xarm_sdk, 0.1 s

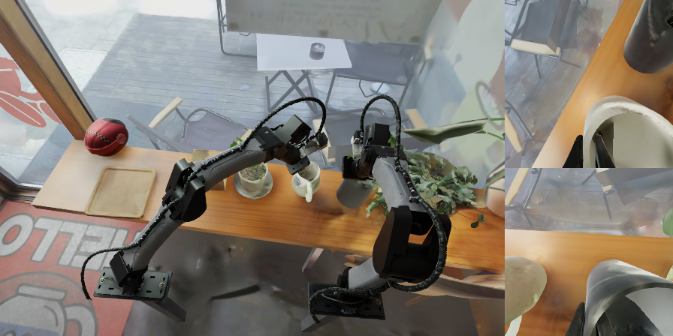R 359 -328 134, 44 4 -89, 0 -100 -4, 11. L 389 -183 128, 32 -53 -78, -91 -41 -10, 12. Camera -170 -44 888, 57 3 -82, 7 -100 1
right.set_servo_cartesian([359.4, -328.4, 133.5, -177.2, -26.4, -1.0])
right.set_gripper_position(99)
left.set_servo_cartesian([388.7, -183.0, 128.3, -173.1, -37.9, -70.0])
left.set_gripper_position(114)

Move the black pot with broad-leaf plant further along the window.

right.set_servo_cartesian([359.6, -328.4, 133.8, -177.3, -26.3, -1.0])
right.set_gripper_position(0)
left.set_servo_cartesian([388.0, -175.5, 122.6, -173.4, -36.3, -70.2])
left.set_gripper_position(0)
